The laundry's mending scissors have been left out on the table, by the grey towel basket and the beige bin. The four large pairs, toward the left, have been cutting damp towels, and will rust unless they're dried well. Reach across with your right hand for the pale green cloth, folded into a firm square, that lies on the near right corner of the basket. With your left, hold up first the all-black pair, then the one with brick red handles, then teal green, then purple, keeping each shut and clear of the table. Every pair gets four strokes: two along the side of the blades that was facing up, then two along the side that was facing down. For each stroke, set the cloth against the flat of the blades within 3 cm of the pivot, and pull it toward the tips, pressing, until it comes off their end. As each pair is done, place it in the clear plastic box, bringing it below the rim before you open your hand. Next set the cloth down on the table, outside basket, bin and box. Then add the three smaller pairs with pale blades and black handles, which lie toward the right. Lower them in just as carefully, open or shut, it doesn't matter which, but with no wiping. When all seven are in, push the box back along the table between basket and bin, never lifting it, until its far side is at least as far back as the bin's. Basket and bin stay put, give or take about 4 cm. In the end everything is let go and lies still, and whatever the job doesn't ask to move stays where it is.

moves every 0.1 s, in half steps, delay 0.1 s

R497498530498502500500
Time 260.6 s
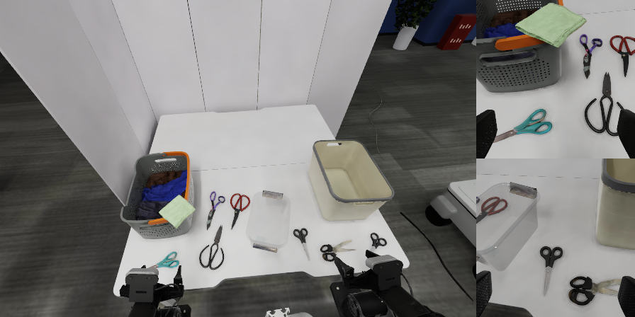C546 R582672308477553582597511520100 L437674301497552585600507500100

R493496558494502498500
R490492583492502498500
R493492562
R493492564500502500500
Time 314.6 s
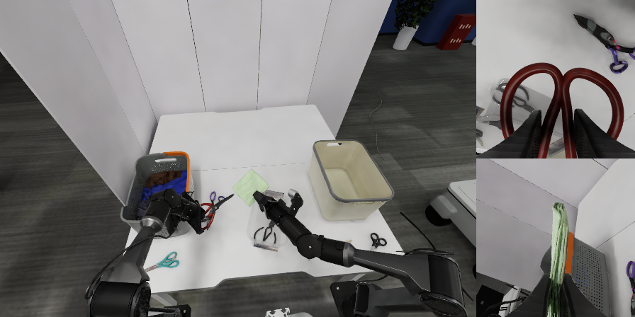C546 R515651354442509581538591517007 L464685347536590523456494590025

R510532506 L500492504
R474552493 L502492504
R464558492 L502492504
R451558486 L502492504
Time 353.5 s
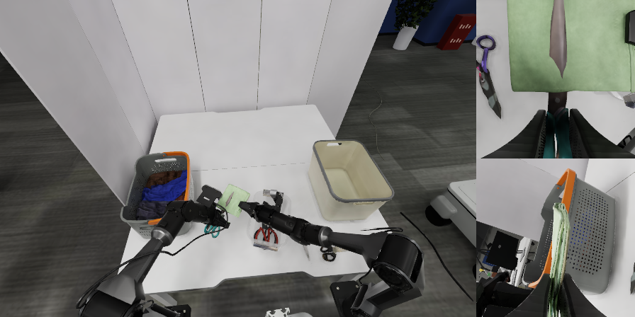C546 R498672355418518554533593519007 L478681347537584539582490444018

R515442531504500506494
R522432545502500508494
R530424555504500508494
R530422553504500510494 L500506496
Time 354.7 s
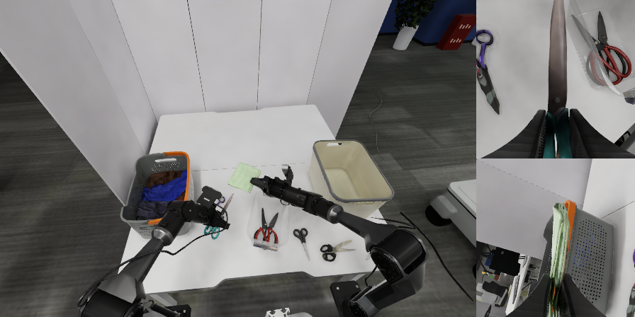C546 R510662375417515554530593520007 L478683346536586535582489444018

R487546469 L503482516510498498490
R478548457 L503482514508498498490
R472542449 L501484514508498498490
R468538445 L500488510506500498490
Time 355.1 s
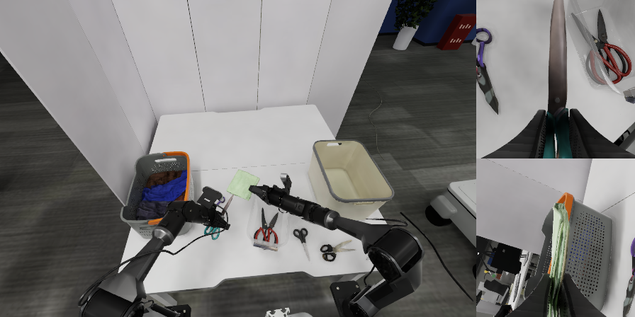C546 R507670367417515553530593520007 L478682347537586537582489444018

R465530443 L500492506
R463526442 L500494504
R462484446 L500494502
R462444454 L500496500
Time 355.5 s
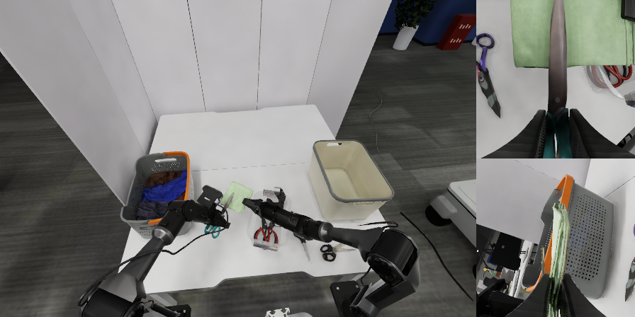C546 R500675357417515553530593521007 L479682347537585538582490444018

R479444475
R492456494
R503448514504498504494
R513438529504498506494 L500504500
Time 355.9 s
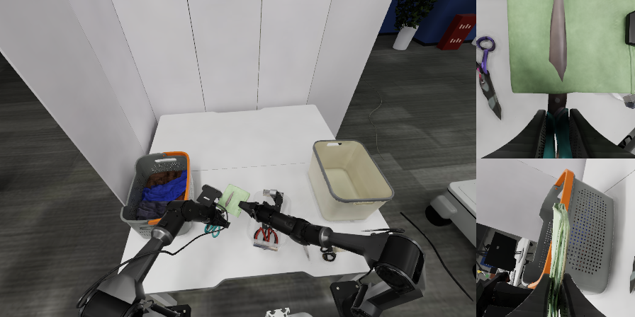C546 R498672355418519554534592518007 L478681348537584539582490444018

R524422549504498508494 L500504500
R535410565504500510494 L498508494
R544400578504500510494 L498514490494500504490
R548392584507500512494 L497516486494502504490
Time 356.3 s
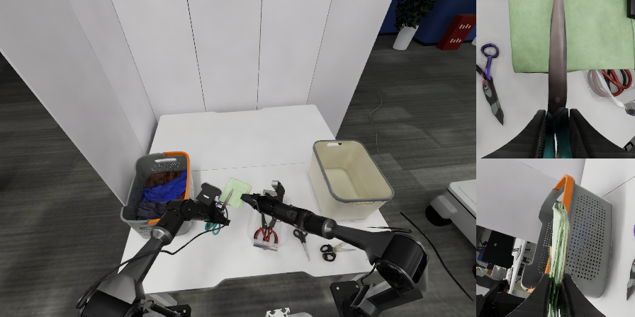C546 R502666363418521553535592519007 L479679350538582542583490444018

R535408559505502512494 L499514488494502502490
R519428529505500512494 L499516488494502504490
R504442508505500512494 L497516488494502504490
R502448504505500512494 L498514490494502502490
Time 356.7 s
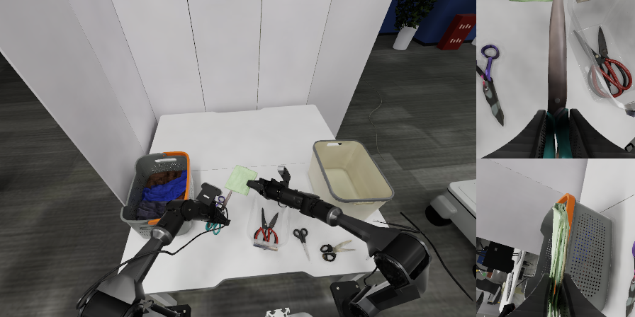C546 R506661370418521553535592519007 L479679349538583542582491444018

R504448504505500512494 L500508494
R504450504505500512494
R504464502504500508494 L500494508
R504498504 L503480520510496498490
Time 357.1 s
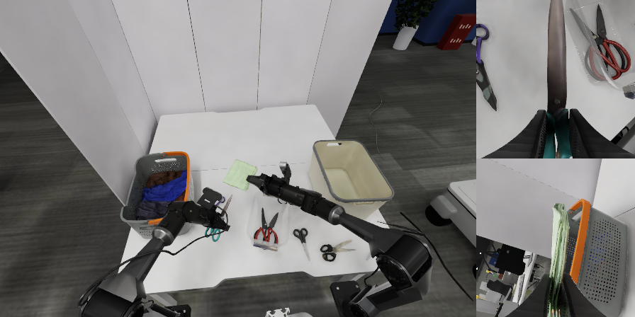C546 R506652370416512553528593522007 L478684345536587534582488443018

R504516506 L503478520510496498490
R504516504 L503480518510498498490
R502516504 L503484512508498498490
R502516504 L500490506
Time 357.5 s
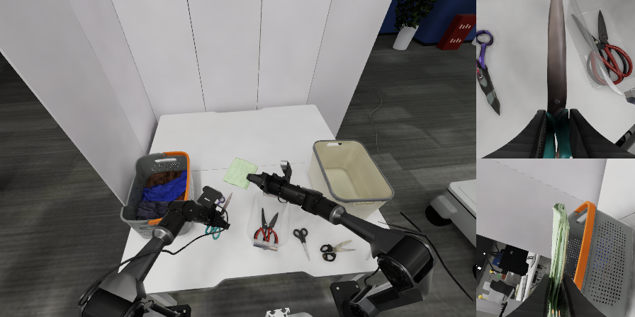C546 R506652371416512553528593522007 L478682347536585538582490443018

R502514502 L500492502
R500512502 L500494500
R500508502 L500496500
R500504500
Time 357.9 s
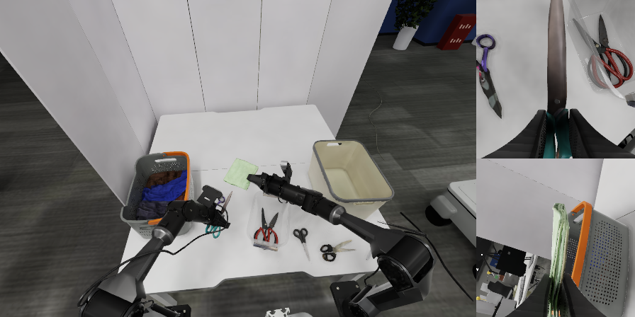C546 R506653371417514554529593521007 L478681347536585538582490443018

hold
hold
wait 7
R523496519504506498494 L528504509494500502490
R548492538510512494494 L557508517488502505490
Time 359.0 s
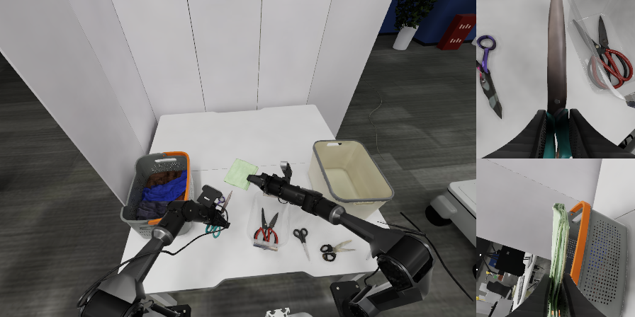C546 R507654371417514554530593521007 L479681348537585539582490444018

R566490551514516491494 L575512525482502505490
R554488538512512491494 L555516516482502507490
R552484536514512491494 L555522512482500509490
R558480537514514491494 L563524511484498511490
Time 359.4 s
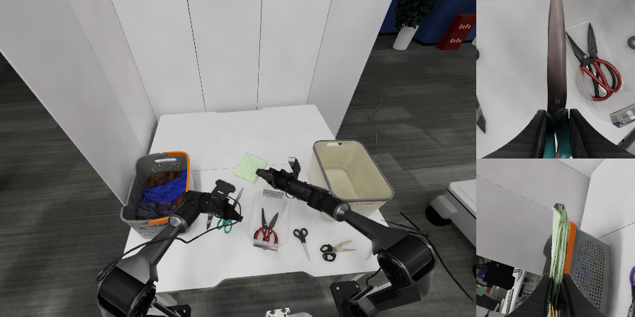C546 R517654379423515562536591522007 L491681352535588533582488444018

R568474547516516489494 L575524515482498511490
R552476538514512491494 L554520510486498511490
R552474536514512491494 L552522510488496511490
R558472539512512491494 L559524511489494513490
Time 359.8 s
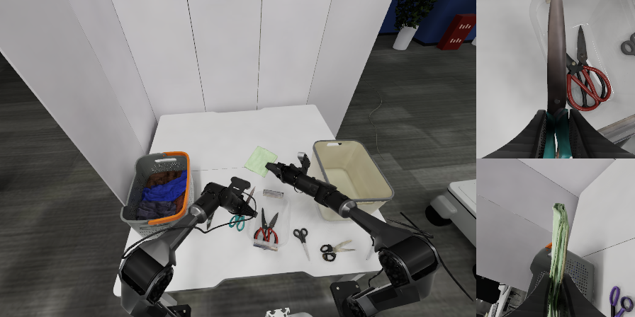C546 R526653386429515569542588524007 L502684355532591528583488446018

R568472547512516491494 L571528513489492513490
R554476538510512494494 L552524508491494512490
R527484521506506496494 L552526508493494512490
R508490508 L558528509495492512490
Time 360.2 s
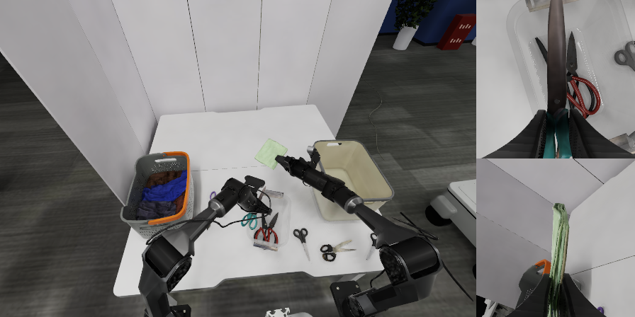C546 R536650392435515574547585525007 L514687357527593526585490449018

R500494502 L569532511497490512490
R500494502 L550528506496492510490
R500494502 L536528504496492510490
R500494502 L530528505498492510490
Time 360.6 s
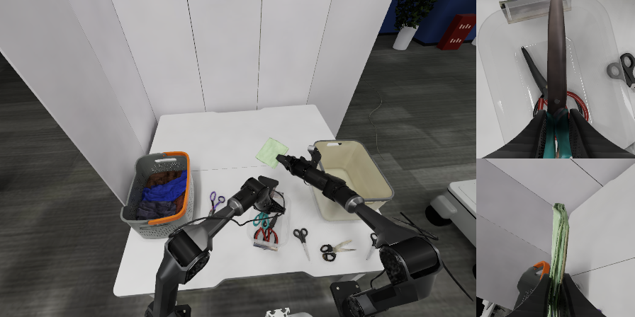C546 R535650392435515574548584525007 L525690359522594526588492453018

R500494502 L524536505498494510490
R500496502 L518542501496496510490
L506560500493498512490
L498574498491498514490
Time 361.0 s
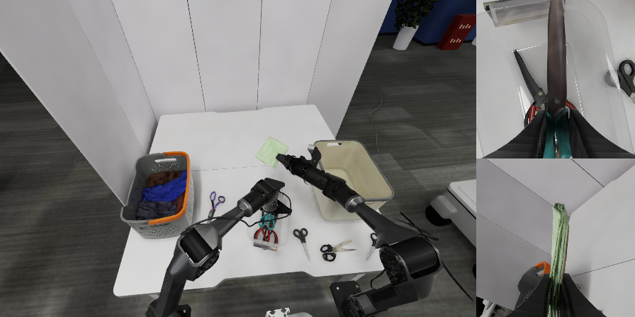C546 R535649393435514574547584526007 L529696360519595526589495456018

L492584496489500515490
L492584496491500512490
L492578498493500512490
L492554498494500508490
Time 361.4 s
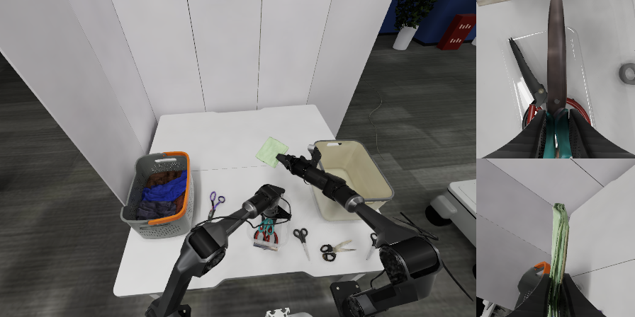C546 R535649393435514574547584525007 L529708359513597521590497456018

L492546498494500508490
L492542498494500508490
L492542498494500508490
L494538500496500506490
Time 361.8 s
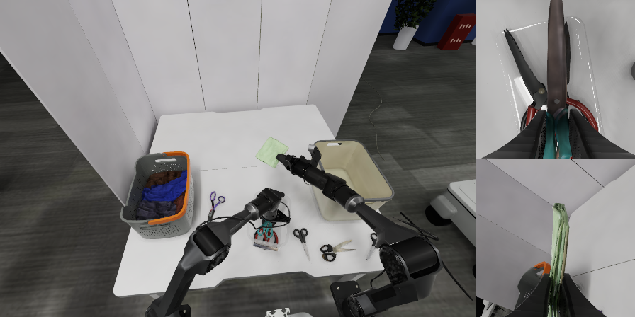C546 R535649393435514574547584525007 L528714359510598518590499456018

L494532500
L494528500498500504490
L492528498496500506490
L490530498494500506490
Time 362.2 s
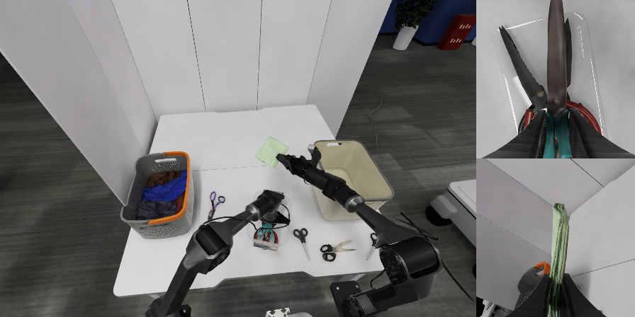C546 R535649393435514574547584525007 L529717359510598518590499456018

L490530498496500506490
L492520500496500506490
L492514500
L492510500
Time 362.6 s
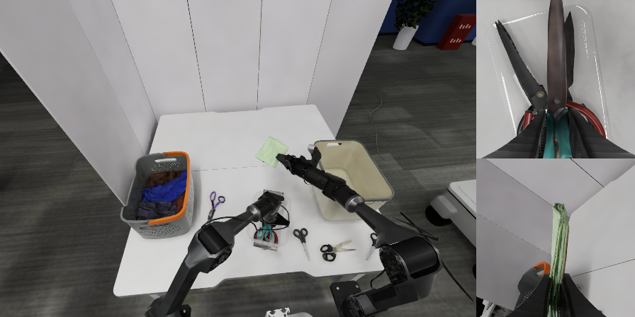C546 R535649393435514574547584525007 L528720359508598517590500456018

L492508498
L492508498
L492508498
L492508498
L492504500
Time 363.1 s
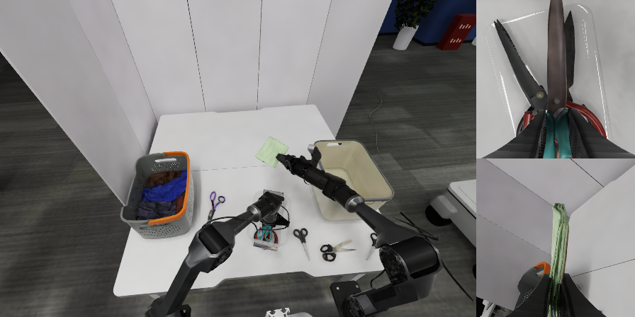C546 R535649393435514574547584525007 L528721359507598516590500456018

L494502500
hold
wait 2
L498500500500500500514
L500502500500500500510
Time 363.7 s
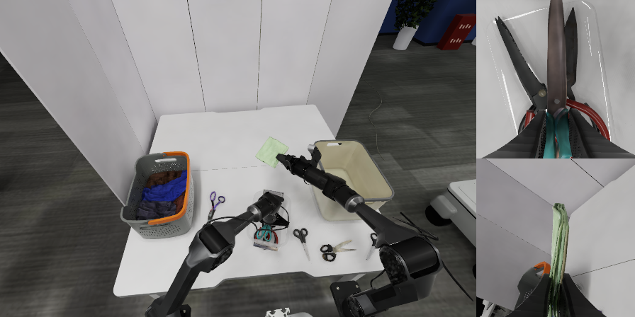C546 R535649393435514574547584525007 L528721359507598516590501456020

L500498500500502500517
L500496500500500500510
L500452500506500496505
L500408500510500490500
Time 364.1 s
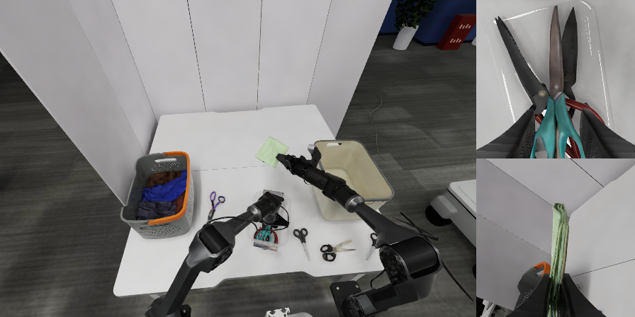C546 R535649393435514574547584525007 L528720359507598516590501456036

L488378511513500485500
L475374517513498485500
L453410528510494490500
L440444537506494494500
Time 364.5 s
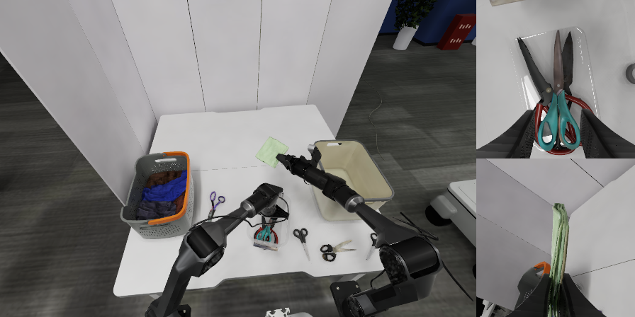C546 R535649393435514574547584525007 L524700362514596525591498458036

L434466537502494496500
L428484535500494498505
L427490531498492496505
L427492531500494496500
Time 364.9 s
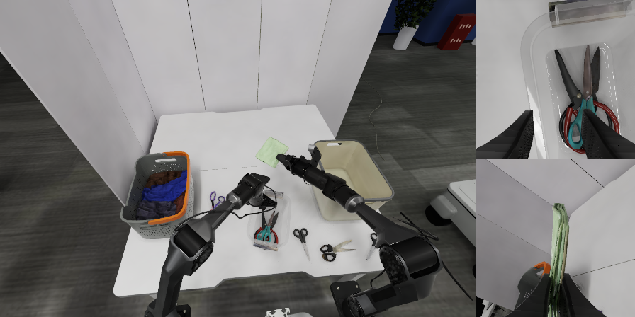C546 R535649393435514574547584525007 L512696369513596526593498462041

L429500531498494498500
L431508533498494498500
L433514533498494498500
L433524531496496500506
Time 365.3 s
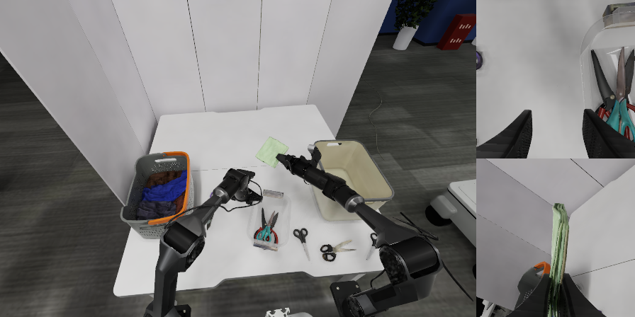C546 R535649393435514574547584525007 L498697374511596525594498467041

L435530529494498500506
L439536529492498502500
L441550527490498502500
L441556523488498505500
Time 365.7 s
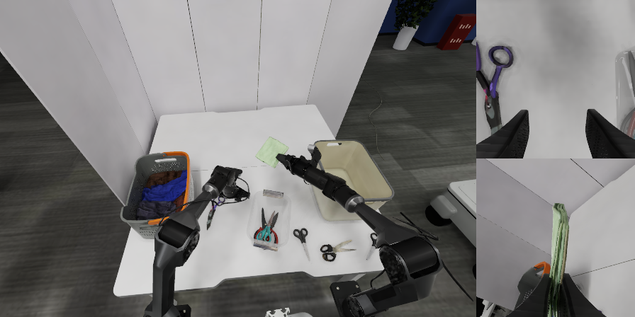C546 R535649393435514574547584525007 L486702379508597522595499470046

L443556523486498505500
L443556521486500505500
L441556519486500505500
L445556516486500505500
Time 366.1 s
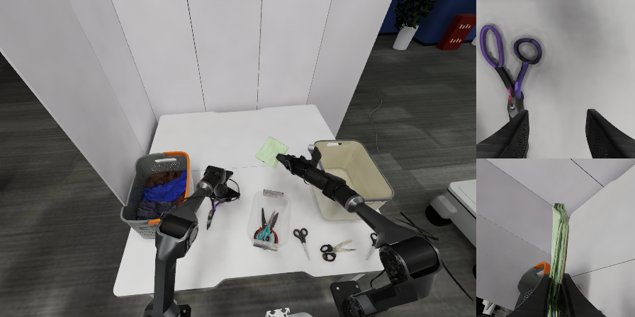C546 R535649393435514574547584525007 L475711383503599515596501471046

L448556512486500503505
L456552508486500503505
L464546506488502503500
L476536505490502500500
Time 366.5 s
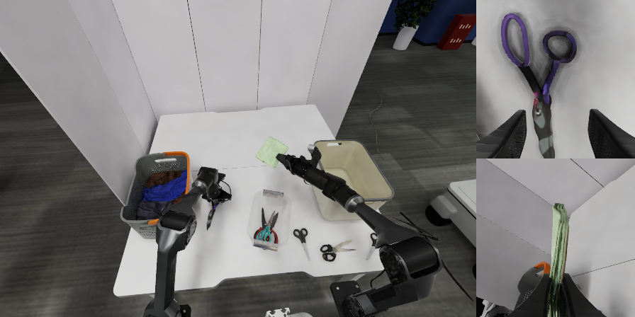C546 R535649393435514574547584525007 L466720386501600508596502472050

L486532503492502500500
L494530500492500500500
L498528498492500500500
L500524498494500498500
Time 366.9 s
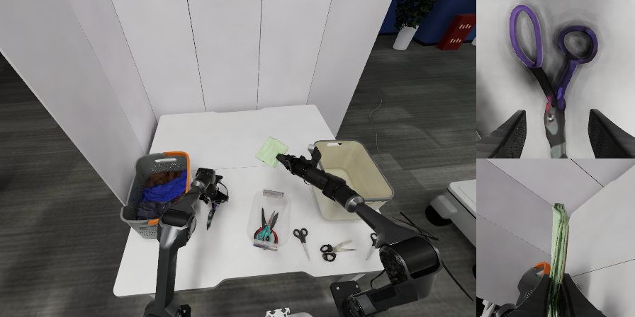C546 R535649393435514574547584525007 L464724386500600505596502472050

L500522498494502498500
L500520500
L502520500496500498500
L502520498496500498500
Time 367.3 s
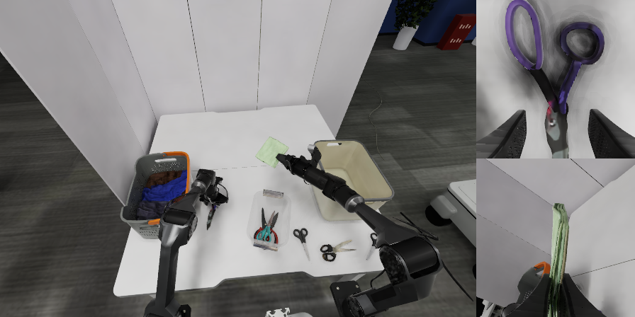C546 R535649393435514574547584525007 L463727386499600502596502471050

L504514500
L504508500
L504504500
L504504500
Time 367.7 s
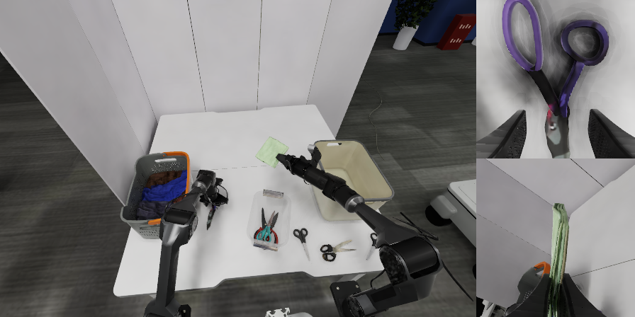C546 R535649393435514574547584525007 L463729386499600501596501471050

L504504500
L504504500
L504502500
L504502500
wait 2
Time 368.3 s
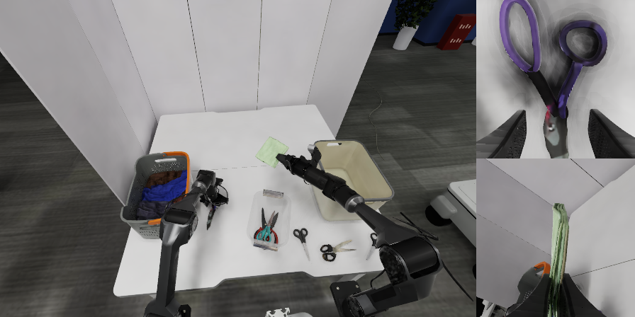C546 R535649393435514574547584525007 L463729386500600501596500471050

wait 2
L500512500496500502500
L498524500
L498532496
L498534496
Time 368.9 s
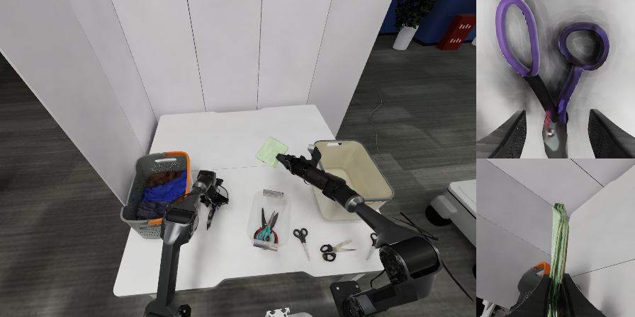C546 R535649393435514574547584525007 L463732386500600499596500471050

L498528498
L500522500
L500514498500500500493
L498510498500500500493
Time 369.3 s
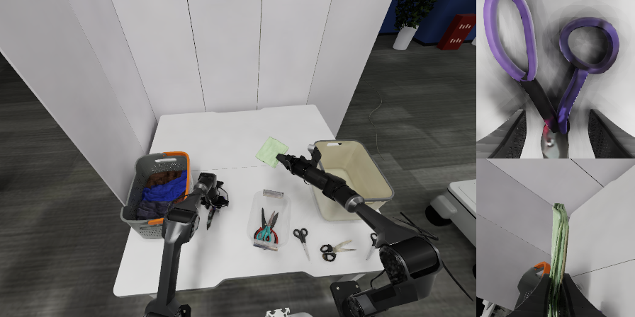C546 R535649393435514574547584525007 L463735385499600499596500471048

L498510498500500500486
L500510498500500502489
L500508496500500502461
L500508496498500500466
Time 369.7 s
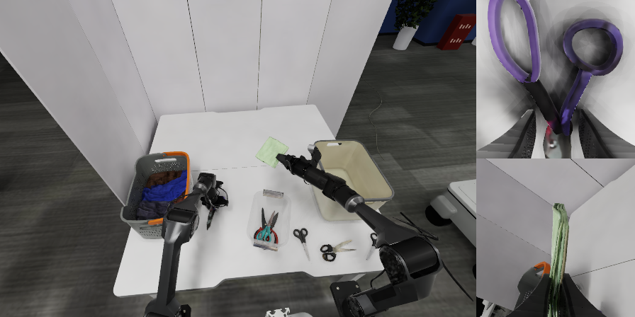C546 R535649393435514574547584525007 L463735386499600499596500471026

L500506496498502500475
L500506496498502502475
L502480496502500500475
L502456496
L516434489506490496490
L531416487510480492490
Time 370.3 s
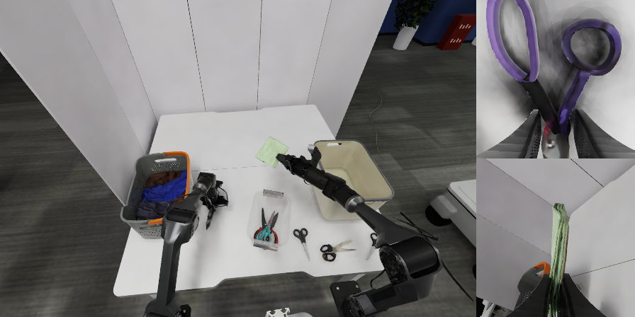C546 R535649393435514574547584525007 L463732385500600500596500472026

L533426486510480490490
L543432478507472488490
L549434472505466484490
L539448476505472488490
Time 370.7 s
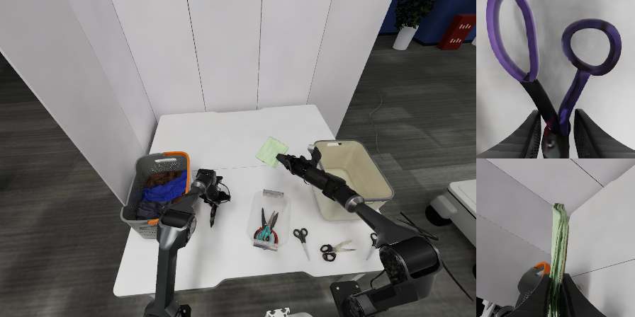C546 R535649393435514574547584525007 L468721382505600503599495486026

L539446478505468486490
L539442476505464484490
L539434470503456482490
L539430468503454480490
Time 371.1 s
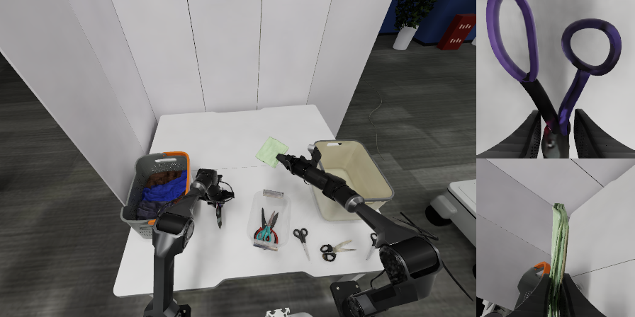C546 R535649393435514574547584525007 L474713377512599506599488505026

L535432468501452480490
L531436469499452480490
L525440469499452480490
L523442467497452480490
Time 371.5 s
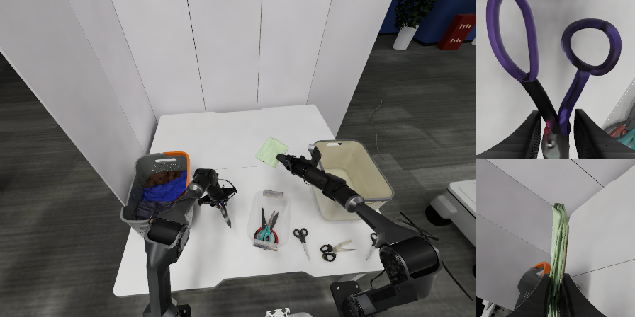C546 R535649393435514574547584525007 L478704371519598509593479531026

L519444469495454480490
L515444469495454482490
L511448469493454482490
L507450468493454482490
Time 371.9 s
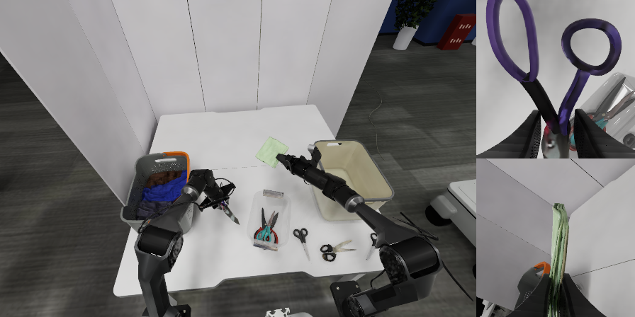C546 R535649393435514574547584525007 L480696366526596511579472555026

L505452468491454482490
L501454468489452482490
L497456470489452482490
L493460470489452482490
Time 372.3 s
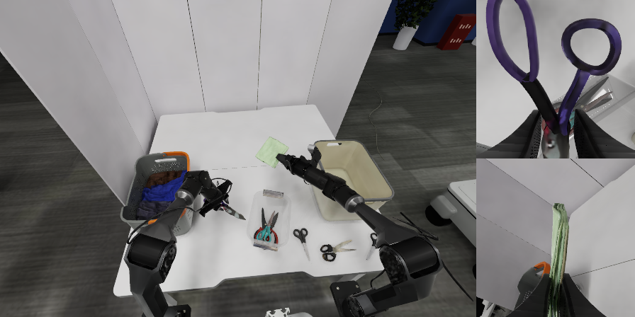C546 R535649393435514574547584525007 L481689361531594514559469574026

R481494479506502504494 L491466472489458484490
R462490458512504505494 L491470476489462486490
R447486440516504507494 L493472480491466488490
R443480432516504507494 L493474480491468488490
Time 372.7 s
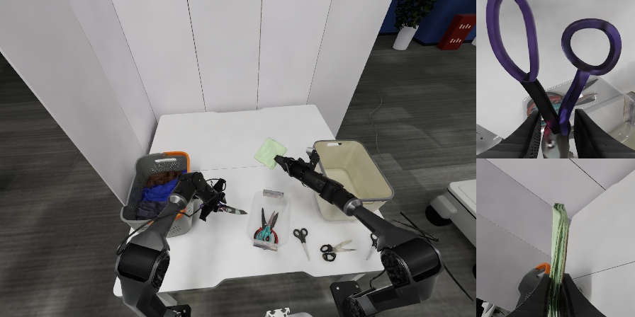C546 R531649388436510576547584529007 L480685358535592516539470587026

R447478430514504505494 L491476478491468488490
R453480430512506503494 L489478480491468488490
R455480428510506502494 L489478480492468490490
R455480428510504500494 L489478482492468490490
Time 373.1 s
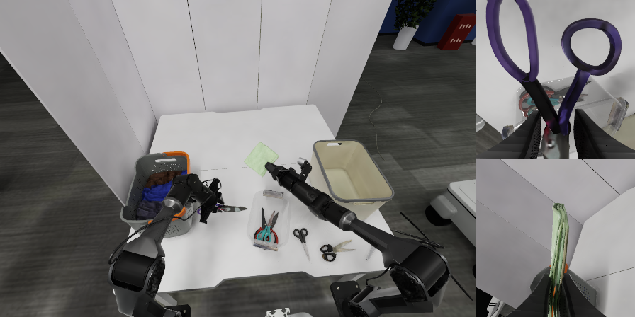C546 R521645377437503578546582534007 L478682355537591518522473594026

R459482430508504500494 L489480482494468490490
R457488428504502498494 L487482485493468488490
R457492428504502496494 L487482485493466488490
R459492430 L487482489493466488490
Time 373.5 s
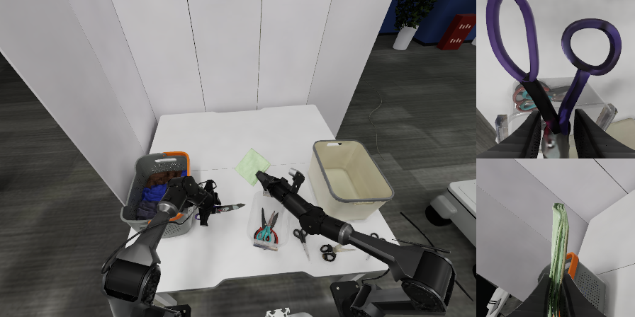C546 R512644365437503578547580536006 L476680353538591519504477597026

R457506440502504498494 L488482491495466488490
R454520448 L488484493497466488490
R454530456502504498494 L488484495498468490490
R469528471 L492486496500476492490
